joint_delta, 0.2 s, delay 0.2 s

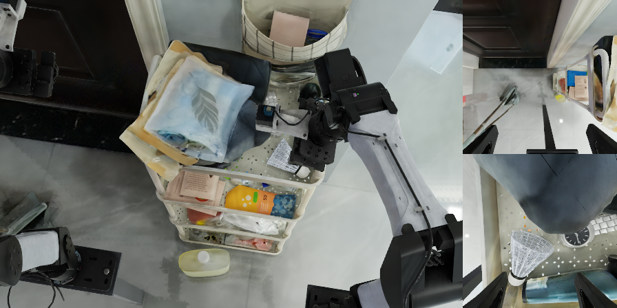R joints 22 91 75 -63 -18 -64, 276 -117 366, 4 36 -93, 100 -4 3, 73. L joints 13 76 98 -85 6 12, 268 336 530, 46 1 -89, 1 -100 -1, 95. Camera -78 -53 1299, 32 5 -95, 16 -99 0

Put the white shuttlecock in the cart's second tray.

R493502505483462486499
